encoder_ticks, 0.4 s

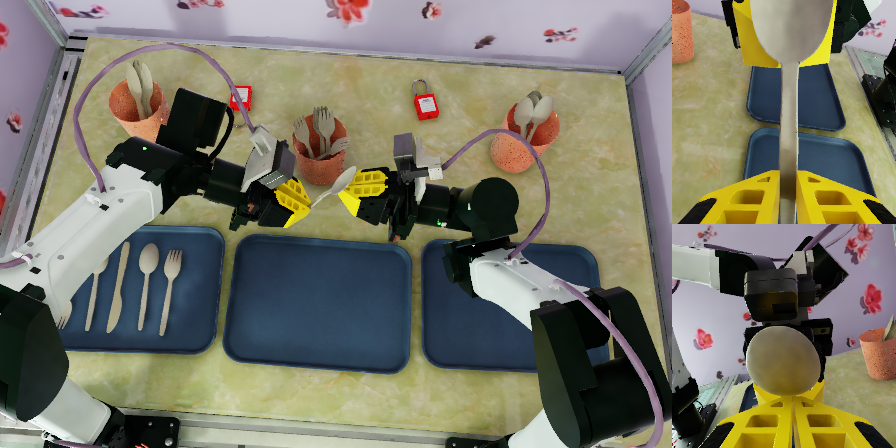R joints 21 105 49 72 -67 31, 338 -27 242, 6 99 11, 96 -3 -29, 0. L joints -20 103 77 -36 65 44, 326 35 202, -10 -92 -37, -97 1 24, 8. Camera 57 -23 879, 34 1 -94, 7 -100 1
2283,3245,2603,2872,1285,2402,0,1819,3216,2928,1639,2788,2553,8

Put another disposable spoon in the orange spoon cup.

2283,3243,2604,2880,1288,2403,0,1818,3216,2930,1633,2784,2554,0
